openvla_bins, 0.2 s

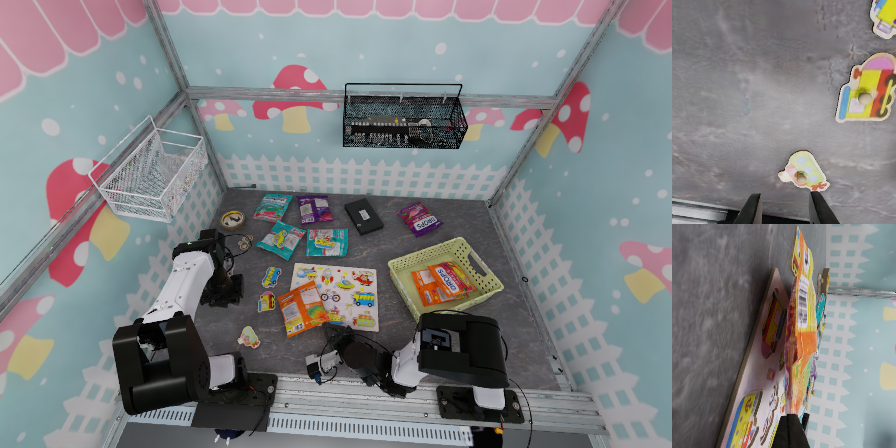R -28 290 778, -63 -35 69, -21 -78 -59, 1. L -291 219 766, -1 64 76, 98 -15 13, 28. Camera 833, 1 -64 -77

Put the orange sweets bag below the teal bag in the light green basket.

128 122 121 128 128 128 0 128 128 128 128 128 128 76
